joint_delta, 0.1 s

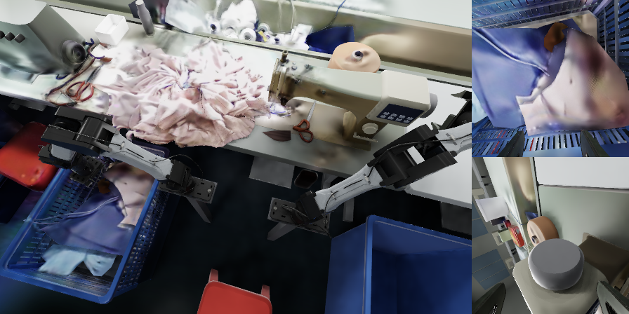R joints -56 121 120 -60 -47 48, 379 -548 246, 79 13 -59, -61 7 -79, 91. L joints 96 127 72 -25 0 14, -43 621 -69, -2 18 -98, 99 -14 -4, 54. Camera -206 -34 833, 40 11 -91, 26 -97 0

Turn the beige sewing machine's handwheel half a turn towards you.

R538556638377596476501 L500500500500500500501
